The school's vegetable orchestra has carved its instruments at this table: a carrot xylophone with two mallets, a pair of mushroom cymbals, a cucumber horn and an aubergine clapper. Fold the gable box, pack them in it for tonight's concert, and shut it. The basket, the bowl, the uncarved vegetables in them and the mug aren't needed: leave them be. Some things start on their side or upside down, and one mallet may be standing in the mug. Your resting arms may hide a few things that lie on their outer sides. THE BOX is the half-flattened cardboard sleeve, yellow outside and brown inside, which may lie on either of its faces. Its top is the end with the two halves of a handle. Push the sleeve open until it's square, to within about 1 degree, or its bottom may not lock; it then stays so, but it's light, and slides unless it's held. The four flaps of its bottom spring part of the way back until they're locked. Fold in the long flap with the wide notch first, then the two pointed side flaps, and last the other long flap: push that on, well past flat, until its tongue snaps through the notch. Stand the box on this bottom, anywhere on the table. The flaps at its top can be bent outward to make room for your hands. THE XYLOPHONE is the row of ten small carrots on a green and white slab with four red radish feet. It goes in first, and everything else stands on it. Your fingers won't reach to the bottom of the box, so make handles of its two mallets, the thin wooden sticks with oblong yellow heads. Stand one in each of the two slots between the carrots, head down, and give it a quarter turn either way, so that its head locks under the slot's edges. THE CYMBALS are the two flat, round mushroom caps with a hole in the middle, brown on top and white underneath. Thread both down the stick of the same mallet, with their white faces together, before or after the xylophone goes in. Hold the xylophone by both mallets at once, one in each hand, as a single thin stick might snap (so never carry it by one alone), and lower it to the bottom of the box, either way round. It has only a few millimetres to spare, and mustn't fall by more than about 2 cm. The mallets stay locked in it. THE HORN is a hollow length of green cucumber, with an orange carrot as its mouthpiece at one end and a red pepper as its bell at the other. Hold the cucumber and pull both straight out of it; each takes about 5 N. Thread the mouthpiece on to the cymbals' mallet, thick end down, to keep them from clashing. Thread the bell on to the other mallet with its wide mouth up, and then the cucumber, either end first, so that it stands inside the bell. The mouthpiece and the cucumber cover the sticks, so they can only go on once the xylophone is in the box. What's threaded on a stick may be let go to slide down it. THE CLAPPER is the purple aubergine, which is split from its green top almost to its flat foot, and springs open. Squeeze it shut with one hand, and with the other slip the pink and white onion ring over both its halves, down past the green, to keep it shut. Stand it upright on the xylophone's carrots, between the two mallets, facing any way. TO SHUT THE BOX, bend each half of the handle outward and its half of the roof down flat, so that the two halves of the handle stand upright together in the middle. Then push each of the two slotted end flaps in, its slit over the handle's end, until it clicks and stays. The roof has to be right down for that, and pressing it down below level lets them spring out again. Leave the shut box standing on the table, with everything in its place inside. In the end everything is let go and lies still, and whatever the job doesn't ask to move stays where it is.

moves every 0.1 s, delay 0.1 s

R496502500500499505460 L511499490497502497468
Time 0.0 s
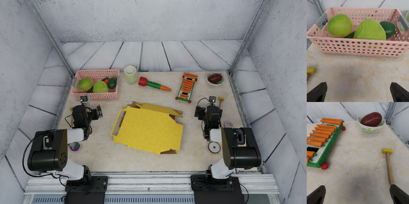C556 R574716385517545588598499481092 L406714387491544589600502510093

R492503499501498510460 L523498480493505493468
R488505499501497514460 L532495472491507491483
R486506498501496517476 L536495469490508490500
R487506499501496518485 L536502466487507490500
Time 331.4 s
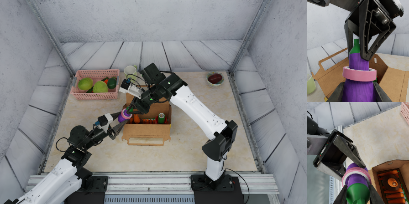C556 R471657345424564488515535592030 L466666343580492559559518421041

R499502499 L500502500
L500502500
hold
hold
hold
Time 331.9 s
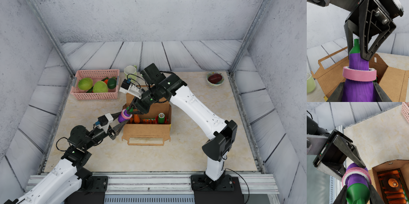C556 R471658345424564488515536592030 L466667343580493559559517421041

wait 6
L500499500500499500530
L500499500500500500530
L500499500500500500527
R501497502
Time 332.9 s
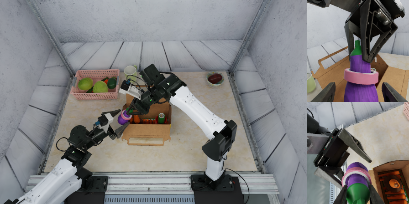C556 R470659344424563486513536592030 L466667343580493559559517421069

R502497503
R502497503
R502497503 L488501491499500501476
R502497503 L476502482499500501476
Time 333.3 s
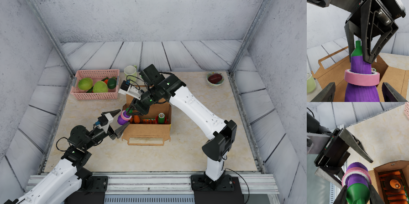C556 R470659344424563486513536592030 L466667343580493559559517421069

R501497503 L470505478498500502487
R502499500 L473510485490502506500
R503499500 L480522494480505511500
R513505509505499493490 L485527502472507514500
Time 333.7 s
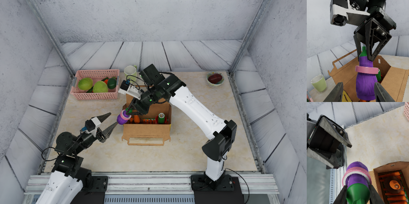C556 R470658344424563486513536592030 L456661338577487562563522426046

R524510518510497488490 L488522499472509515500
R522512518510497488490 L496523495477509511500
R527525522510496484490 L495524493477509510500
R530534523510494480490 L492524493476508511500
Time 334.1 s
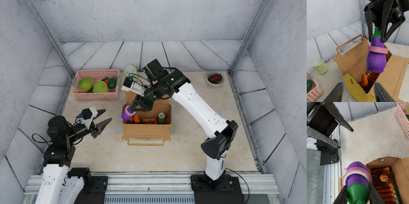C556 R474656347426567491514528595030 L449661342577511562561514422046

R524530519508494483490 L491517495481506509500
R528529522510494482490 L491516494480507510500
R531529522512493480490 L490519491478507511500
R525524518509494484490 L493513490483506508500
